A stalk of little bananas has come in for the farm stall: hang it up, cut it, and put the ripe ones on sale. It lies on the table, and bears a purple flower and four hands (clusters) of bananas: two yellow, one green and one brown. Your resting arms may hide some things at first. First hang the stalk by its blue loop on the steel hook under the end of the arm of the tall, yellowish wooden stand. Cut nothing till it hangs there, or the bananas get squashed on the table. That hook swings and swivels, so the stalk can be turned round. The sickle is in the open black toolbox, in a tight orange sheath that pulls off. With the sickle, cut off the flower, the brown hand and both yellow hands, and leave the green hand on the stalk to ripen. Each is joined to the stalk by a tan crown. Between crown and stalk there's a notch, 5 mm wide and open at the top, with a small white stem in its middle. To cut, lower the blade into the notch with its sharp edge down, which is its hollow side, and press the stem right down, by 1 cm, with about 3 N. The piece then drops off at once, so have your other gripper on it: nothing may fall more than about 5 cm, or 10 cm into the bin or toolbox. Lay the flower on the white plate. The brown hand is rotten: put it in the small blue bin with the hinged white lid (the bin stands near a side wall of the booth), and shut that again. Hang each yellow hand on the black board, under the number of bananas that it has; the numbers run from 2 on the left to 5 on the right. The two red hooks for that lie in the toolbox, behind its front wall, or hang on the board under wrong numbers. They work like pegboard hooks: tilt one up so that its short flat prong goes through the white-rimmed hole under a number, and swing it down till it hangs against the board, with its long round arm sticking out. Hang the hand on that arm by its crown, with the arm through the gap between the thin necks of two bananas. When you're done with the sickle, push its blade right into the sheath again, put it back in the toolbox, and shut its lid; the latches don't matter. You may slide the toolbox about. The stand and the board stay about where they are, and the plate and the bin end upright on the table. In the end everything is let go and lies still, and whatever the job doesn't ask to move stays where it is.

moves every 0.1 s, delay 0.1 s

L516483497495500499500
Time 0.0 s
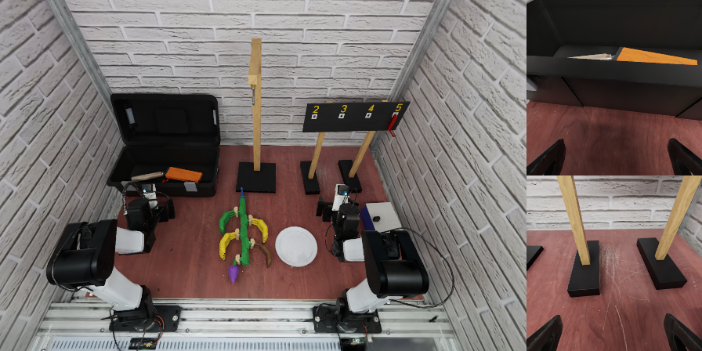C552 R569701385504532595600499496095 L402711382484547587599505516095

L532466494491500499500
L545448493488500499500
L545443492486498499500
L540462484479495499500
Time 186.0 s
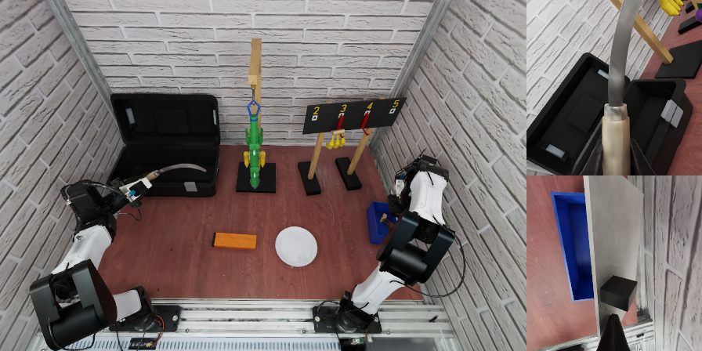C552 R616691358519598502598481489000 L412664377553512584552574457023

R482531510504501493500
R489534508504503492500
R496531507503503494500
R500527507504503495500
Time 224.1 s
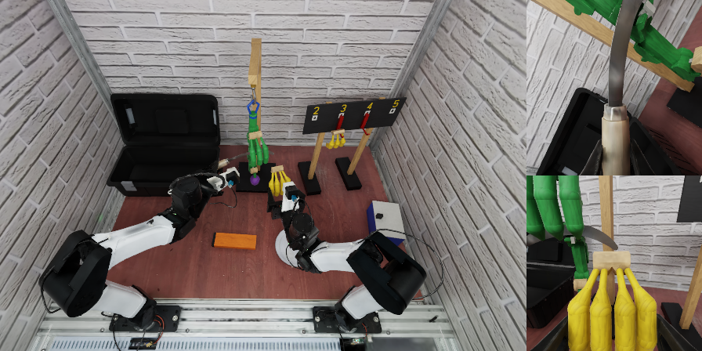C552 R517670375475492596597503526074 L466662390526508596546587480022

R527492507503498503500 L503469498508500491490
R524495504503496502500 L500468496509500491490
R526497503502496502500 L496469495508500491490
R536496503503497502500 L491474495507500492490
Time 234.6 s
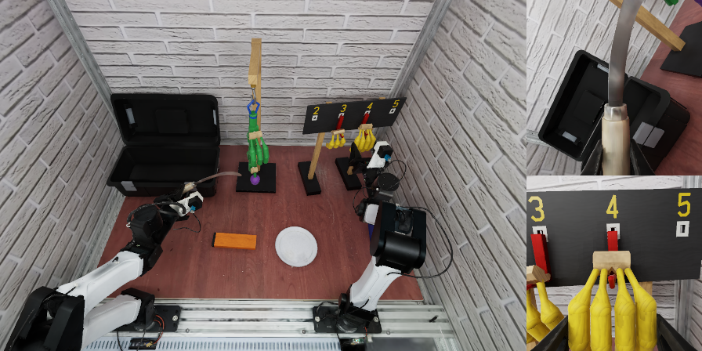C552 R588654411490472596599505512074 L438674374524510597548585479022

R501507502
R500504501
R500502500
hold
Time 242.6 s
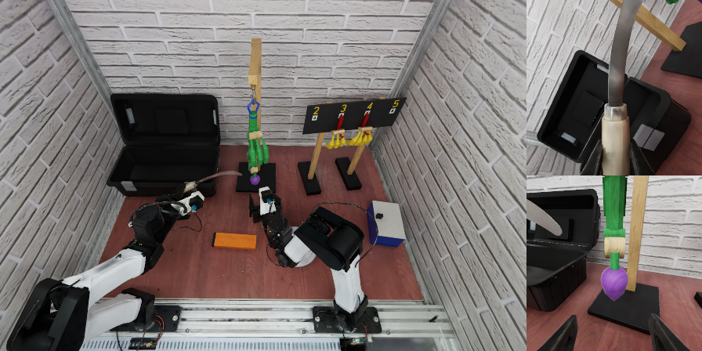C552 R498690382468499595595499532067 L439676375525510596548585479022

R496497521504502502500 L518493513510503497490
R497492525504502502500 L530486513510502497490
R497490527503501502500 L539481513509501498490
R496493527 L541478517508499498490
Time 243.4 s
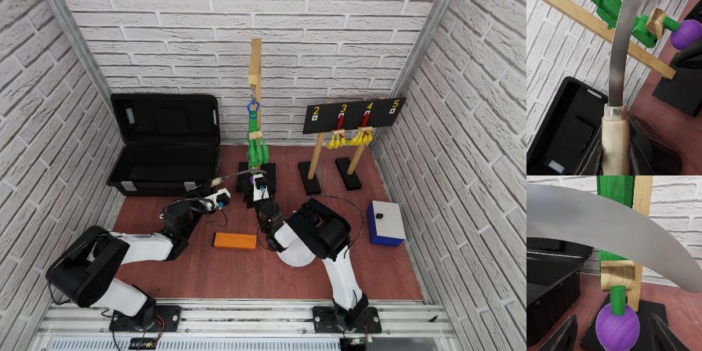C552 R493689395472494596596500528067 L460678383531504595547586481022

R500504503 L512493516503496499490
R500503502 L512493515503497499490
R501502502 L510494514503498499490
R501502502 L508496513503498499490
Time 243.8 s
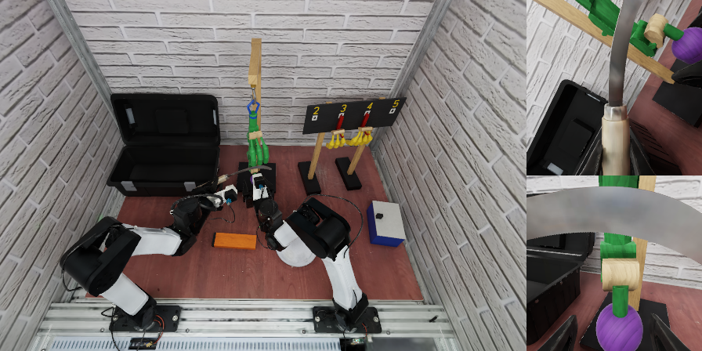C552 R493689396471495596596499529067 L464679386528504596548586482022

R501501502 L507496513503499499490
L507495511503499499490
L505495510503499499490
L503495510503499498490
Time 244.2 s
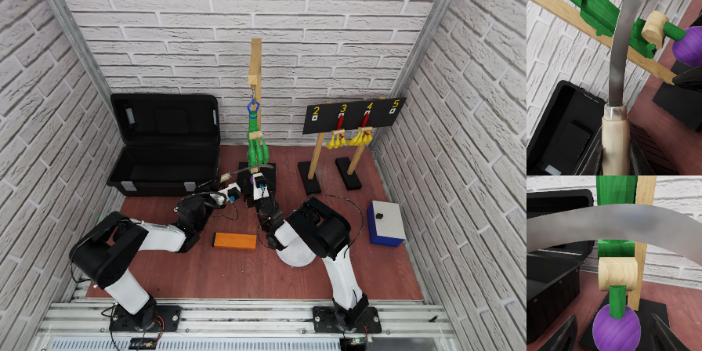C552 R493690397471495595596499529067 L466680389528504596548586483022

L502497511503500499490
L501498512503500499490
L501496510503500499490
L501494508503500499490
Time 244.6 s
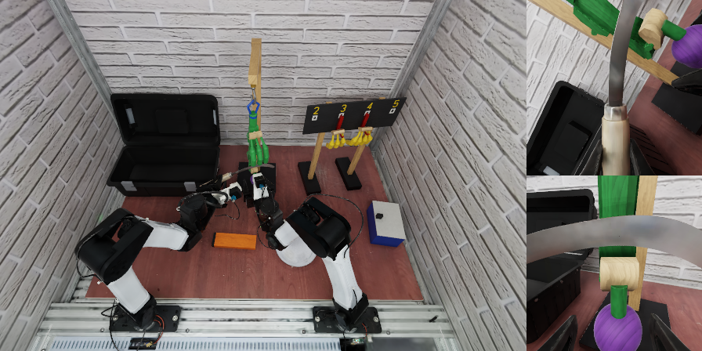C552 R493690396470495595595499530067 L467681391527504596548586483022

L500492506503500499490
L500492506503500499490
L500493506503500499490
L500493506503500499490
L500494505
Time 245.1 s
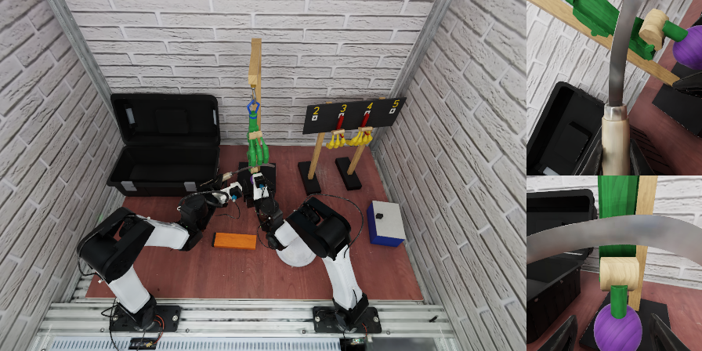C552 R493690396470495595595499530067 L467681391528503596548586484022

L500497503
hold
hold
hold
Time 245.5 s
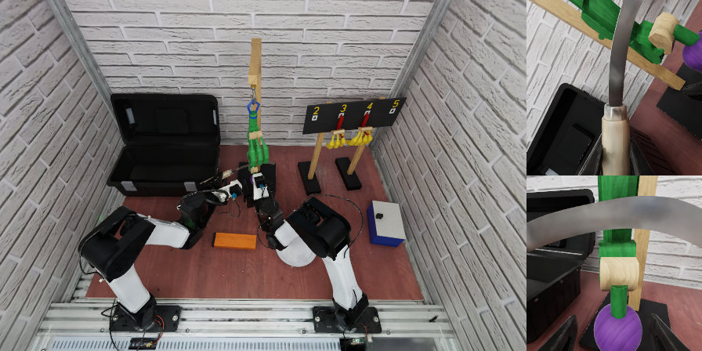C552 R493690396470495595595499530067 L467679392528501596548586485022

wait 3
R501500499 L497502502497499499490
R502500498 L495504503495499499490
R502500498 L495507503495499499490
R502500498 L496510501495499499490
R502500498 L499510499496500498490
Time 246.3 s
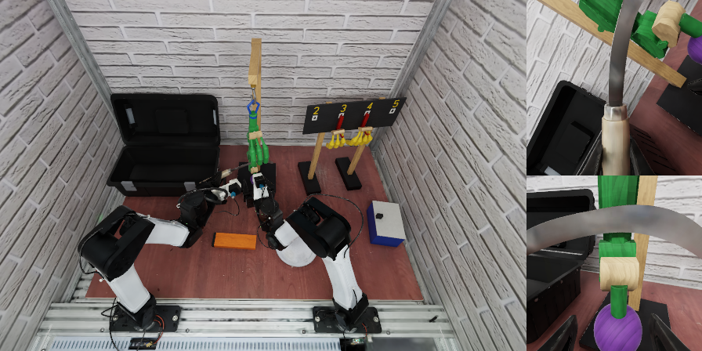C552 R493690396470495595595499530067 L466680393526502596549586484022

R502500498 L499513499496500499490
R502500498 L499513499496500499490
R502500498 L499514499497500499490
R501498498 L499513499
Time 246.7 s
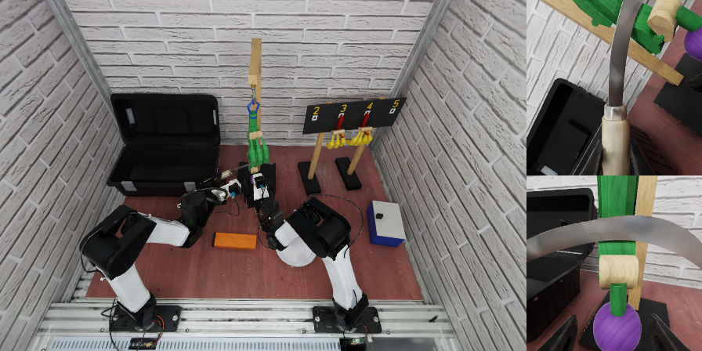C552 R493690396470496595595499530067 L466682394526504596549586483022

R501497499 L499511498
R500496500 L499507497
R500496500 L498504497
R500496500501500501495 L498504497
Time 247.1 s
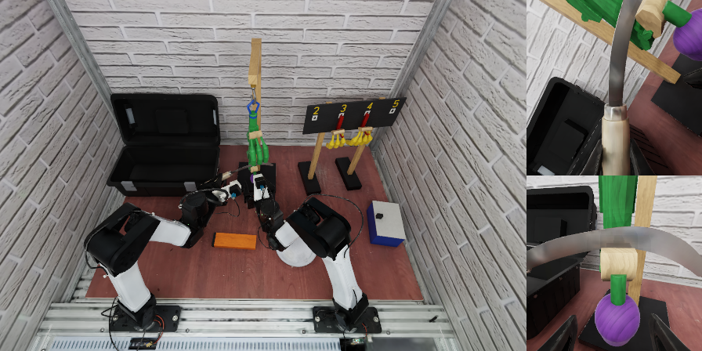C552 R493691396470496595595499530067 L466684394526505596549585482022

R500496500501500501495 L498504497
R500496500501500501492 L498505497
R500497500501500501492 L499505497
R500498500501500501492 L499505497
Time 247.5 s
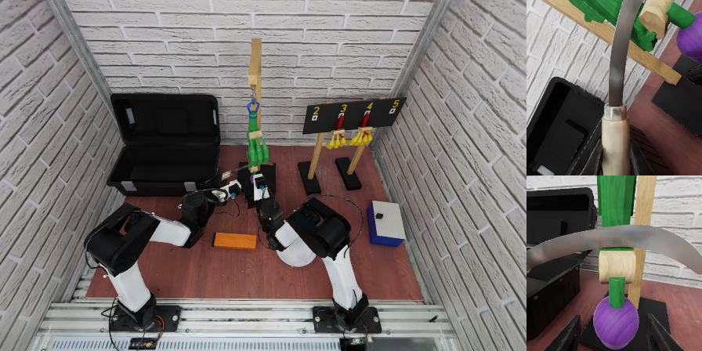C552 R493690396470496595595499530058 L466684394526504596550585483022

R500498500500500500492 L499504498
R500499500500500500492 L500502498
R500500500500500500492 L500500499
R500500500500500500492
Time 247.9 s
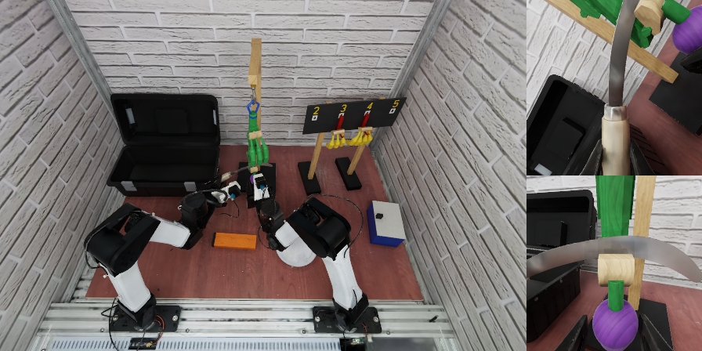C552 R493690396470495595595499530046 L465685393526505596550585482022

R500500500500500500492
R500500500500500500492
R500500500500500500492
R500500500500500500492
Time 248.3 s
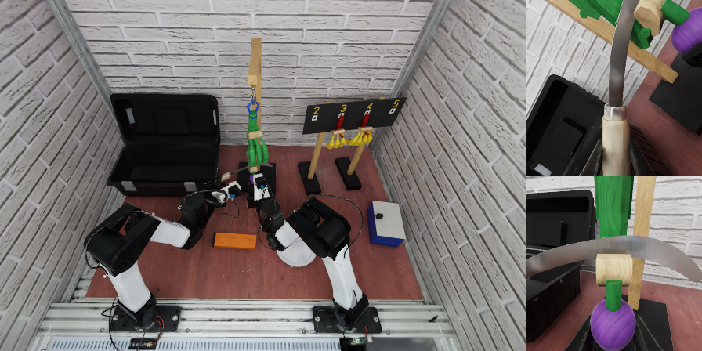C552 R493690396470495595595499530036 L465685393526505596550584482022

R500500500500500500492
R500500500500500500495
R500500500500500500506
hold
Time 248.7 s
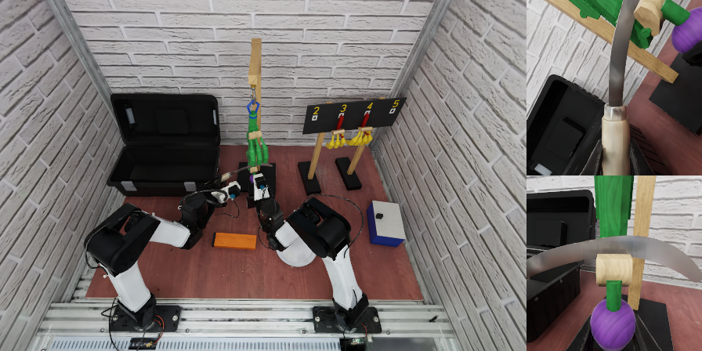C552 R493690396470495595595499530035 L465685393526505596550584482022

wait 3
L500504500
L499508500
L499519499497500503490
L498530498494500506490
L498542496489501510490
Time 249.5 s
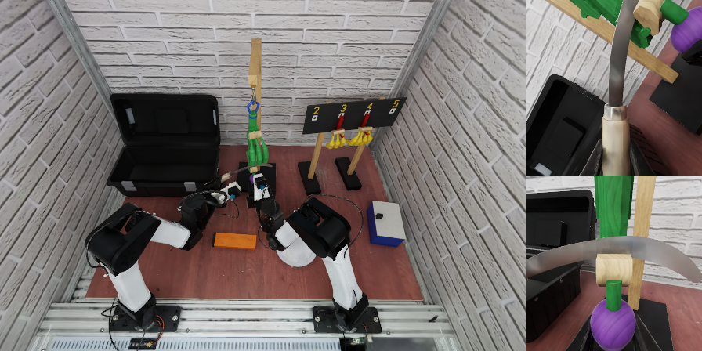C552 R493690396470495595595499530035 L465685393526504596551584482022

L497554494485501514490
L497557493483501515490
L497561493482501516490
L497558493483501516490
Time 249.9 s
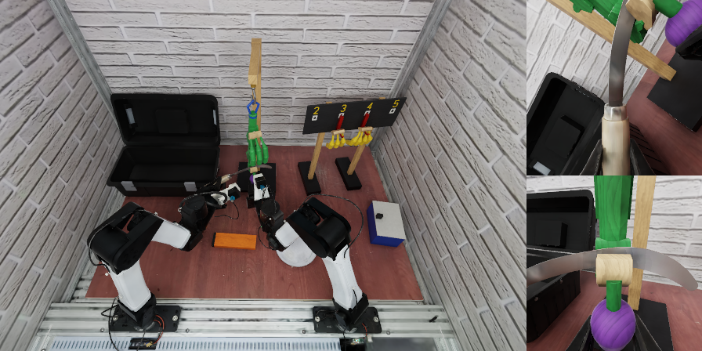C552 R493690396470495595595499530035 L465687393526506596550585482022

L497556493483501515490
L498541495488501511490
L499529497491501508490
L500522498494501506490
R500500498499500500500 L501515500496501504490
R501500496 L501509501498501502490
R502500494498500499500 L502504501499501501490
R502500494 L502501502500500500490
R502499493497500499500 L501501502
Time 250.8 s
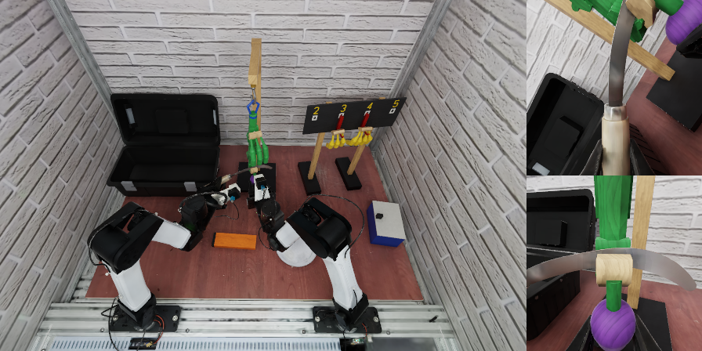C552 R494690395470496595595499530035 L465687393527506596550585481022

R502499492497500499500 L501501502
R502498491497500500500 L501501502
R501498492 L501502502
R500499492497500500500 L500502502
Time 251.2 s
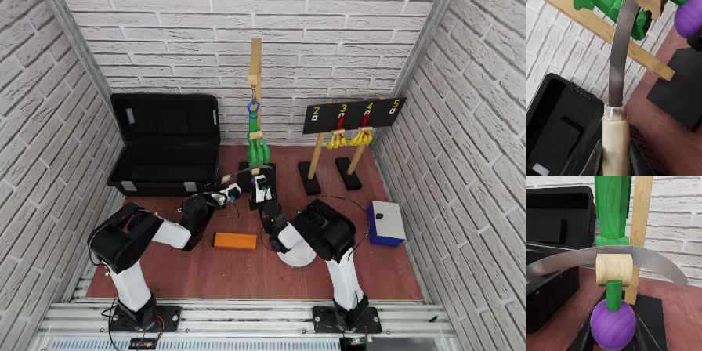C552 R495690394470498595595498530035 L465687393527506596550585481022

R500499491497500500500 L500502503
R500499491497500500500 L500502502
R499499493 L501502502
R499500496 L501501502
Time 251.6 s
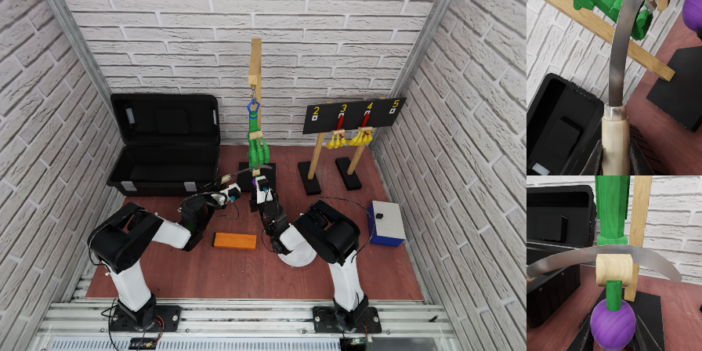C552 R496689392470500595595498530035 L465687393527505596550585481022

R498501497 L501501502
R498501497 L500501502
R499500497
R499499498
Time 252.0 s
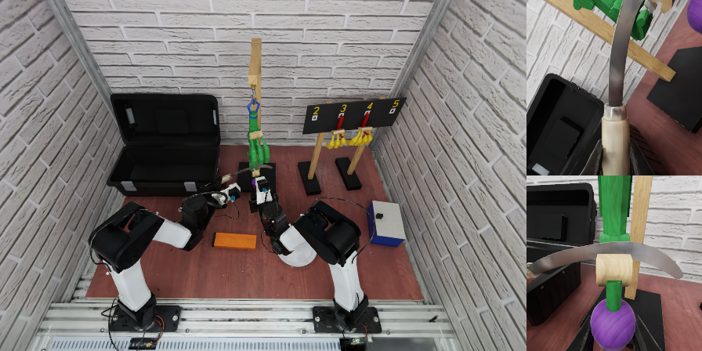C552 R496690391470501595595498530035 L465687393527505596550584482022

hold
hold
hold
hold
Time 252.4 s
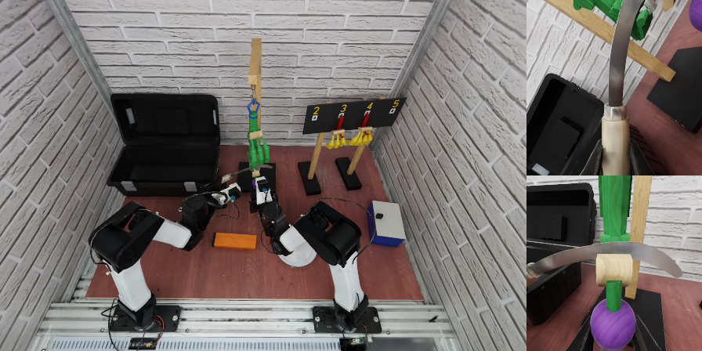C552 R496690391470501595595499530035 L465687393527505596550584482022

R502500494 L501496498
R504500488 L501490496499499501490
R507500479 L501485494498498501490
R509498474 L500481493498498501490
R510495471 L502477491
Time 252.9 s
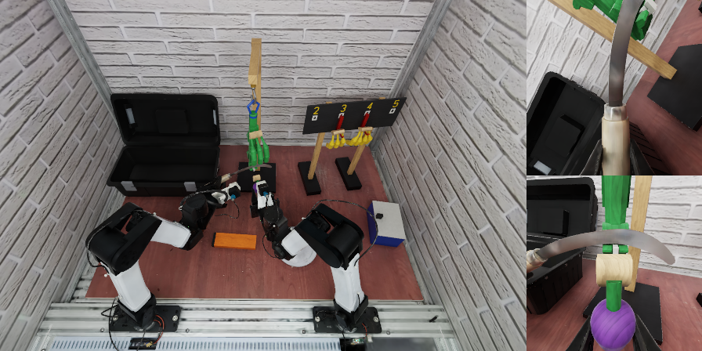C552 R497692386470504595595497531035 L465687393525508597549585481022

R511494472503501503500 L503474491
R511491479497500498500 L503472490
R510489485491499493500 L504470490502500498490
R513492487485498488500 L504472488502500497490
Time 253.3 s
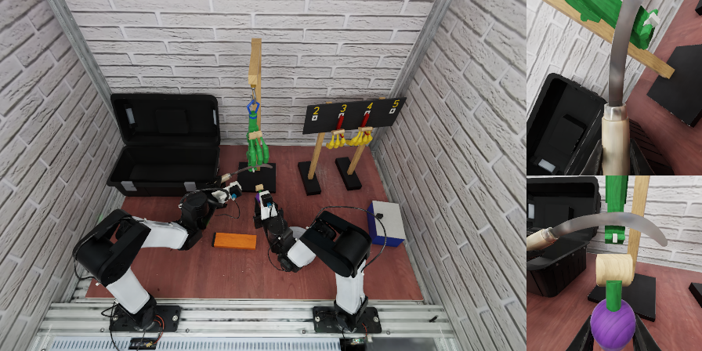C552 R500690377469506595595497532035 L466683391524511597548585479022

R514506485479496483500 L505474488503499497490
R519530480472495477500 L505477486503499497490
R522543476468494474500 L504479486502500497490
R528546472466494474500 L501481489502500497490
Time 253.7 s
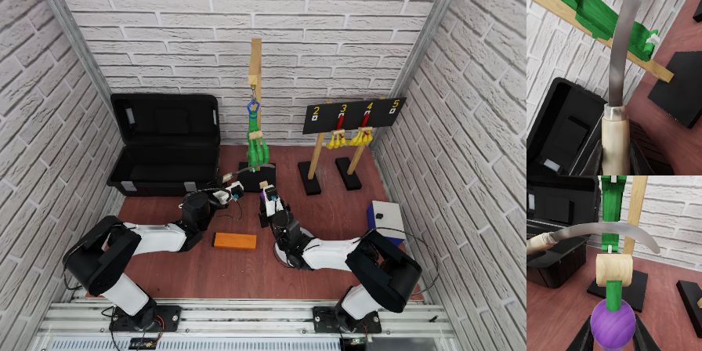C552 R505684371468521592594492534035 L468679387524511596547585479022

R532543469465494475500 L499483493503499497490
R537541463462495476500 L493486493502499497490
R541541458460495476500 L488487491502500497490
R544539451455496477500 L480486488502500497490
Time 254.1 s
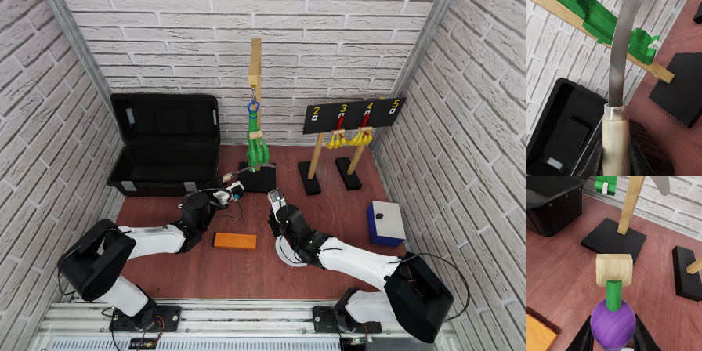C552 R515691363473553580589483542035 L468677386523511597547586479022

R547538446451497478500 L475488486502501497490
R544532445446498481500 L471491486502501497490
R541527444442500484500 L471494486502502497490
R530533452449500488500 L473495484501503498490
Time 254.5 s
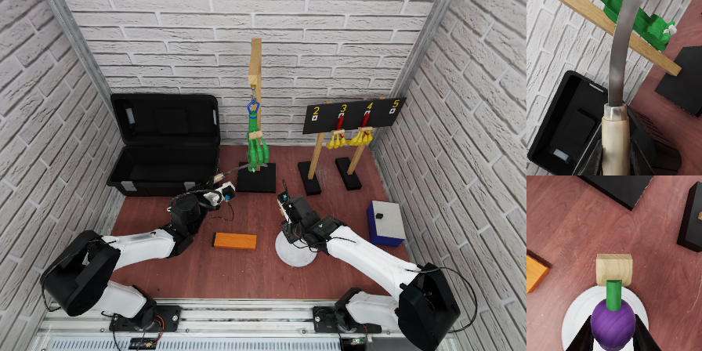C552 R528697353486585551586486548035 L460675383522509597549585481022

R521540458457500492500 L474494484501503498490
R512547466470498495500 L475493484502503498490
R505548478481497498500 L475495484502503498490
R502543486489497500500 L469498481501504499490
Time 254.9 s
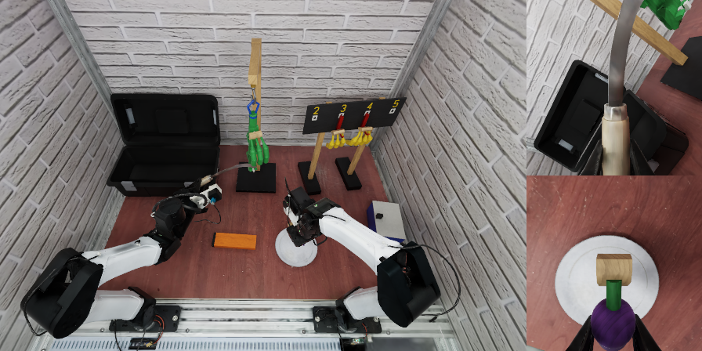C552 R535707344495598518587495549035 L450673380521508597550585482022

R500537492493498501500 L462498479501504499490
R498523498497498501500 L458497476501504499490
R497513500498498501500 L459498475501506500490
R498508499497498501500 L472513482488506503490
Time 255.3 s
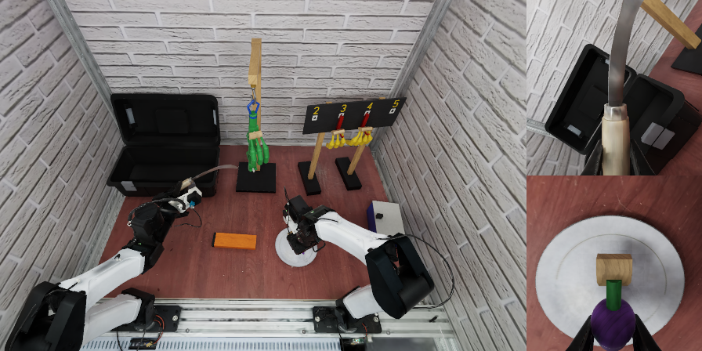C552 R536716342495599514587497549035 L434671375518506598552584485022

R500508497496498500500 L485527489475506506490
R501508495495498500500 L493539489464506508490
R501508494495498499500 L489542486459505508490
R502507494495498499500 L481548474454503507490
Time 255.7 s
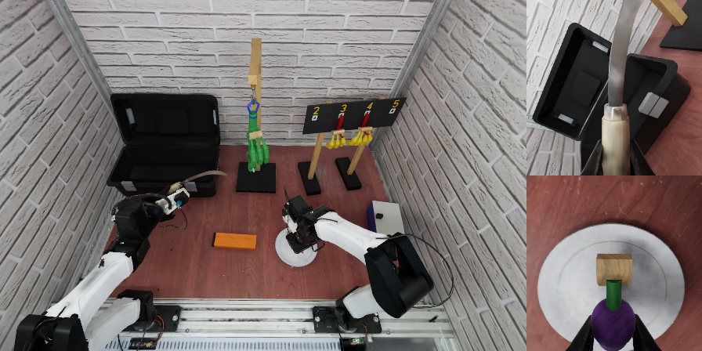C552 R535717343494599515587498550035 L426675373517527595547582468022

R502505496496499499500 L479555463449503506490
R502503497 L479557451444504502490
R502501497 L480555443442505499490
R501500498 L482551439442506492490
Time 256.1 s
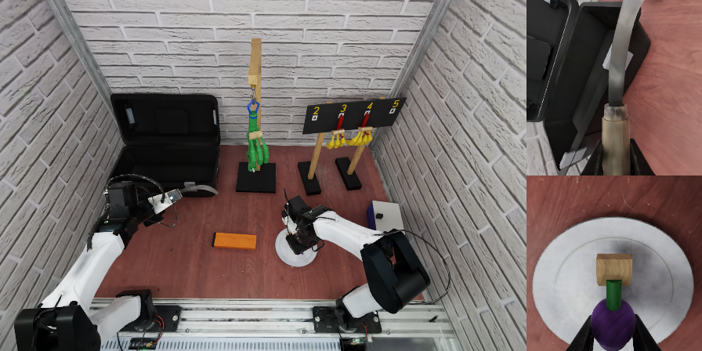C552 R535718342495599511586499551035 L416687366512568572544561434022

L486546437442506486490
L488543441445506478490
L490538446448505472490
L491539454455503465490
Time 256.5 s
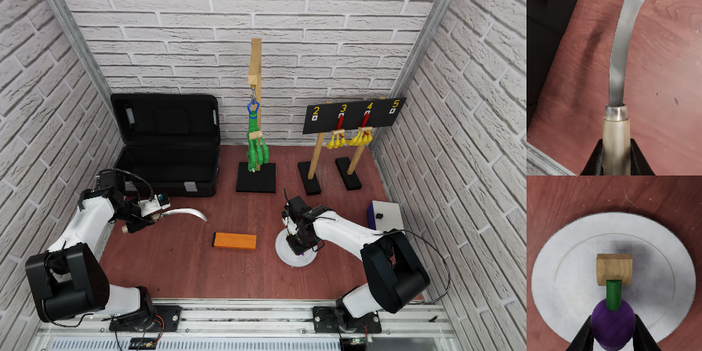C552 R535718341495599510586499551035 L405702354521595524549511413022

L493538461460501461490
L504520470474501469490
L514501478486502479490
L520483484495502487490
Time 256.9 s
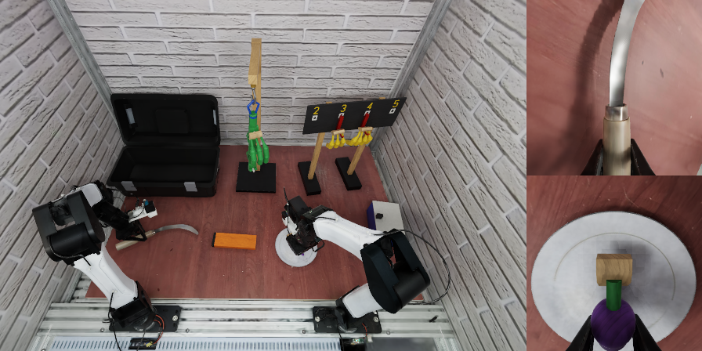C552 R535718341495599510586499551035 L397718346546588490548466419022

L519481489498501489490
L517483490498500491490
L516484490498500492490
L514485490497500493490
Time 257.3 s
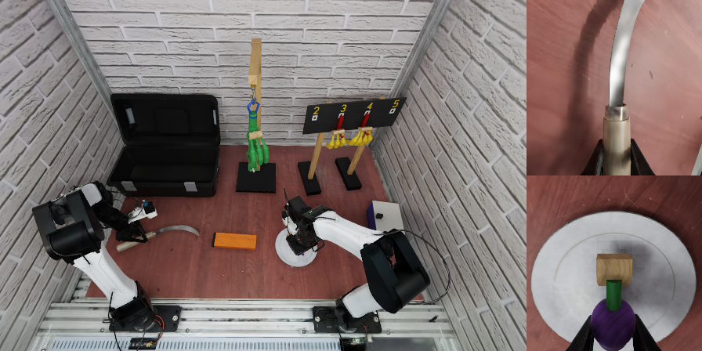C552 R535718341495599510586499551035 L399717345551585489545463419022

L511488491497500495490
L508493492497500496490
L504498495498500498490
L502500497
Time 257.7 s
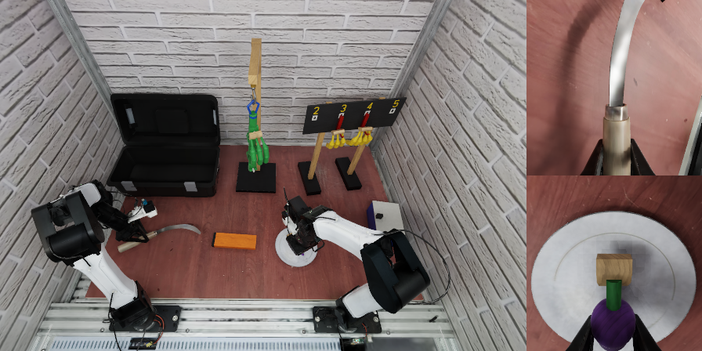C552 R535718341495599510586499551035 L402714343555583488543460419022

L500501498
L500501499
hold
L500502499
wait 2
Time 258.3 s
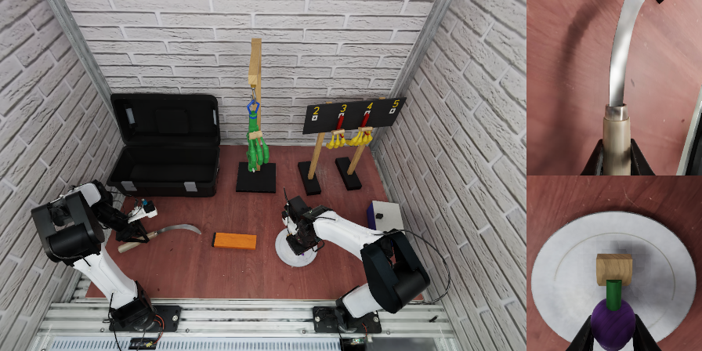C552 R535718341495599510586499551035 L402713343556582488543459419022

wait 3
R500503501
R500507500
R500507500500500500521
R500506499500500500521
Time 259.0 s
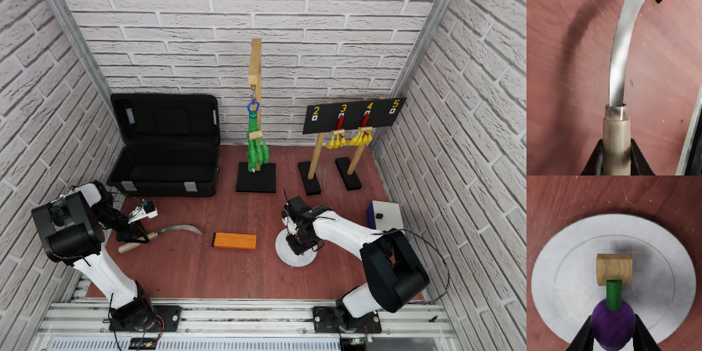C552 R535719342495599511586499551039 L402714343556582487543459419022

R501505498500500500513
R502505497
R502505497
R503505496
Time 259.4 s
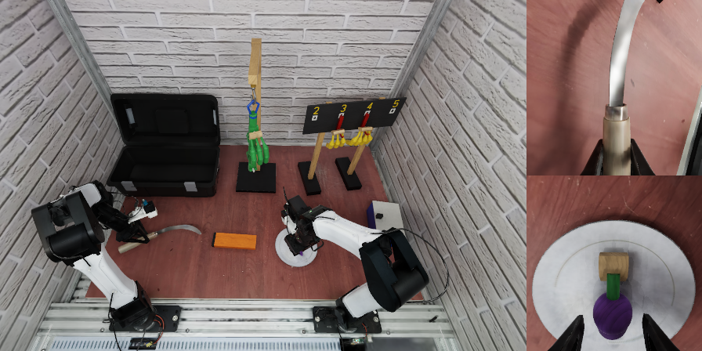C552 R535719342494599512586499551055 L402714343556582488543459419022

R503505496
R502504496
R501484498
R500465500
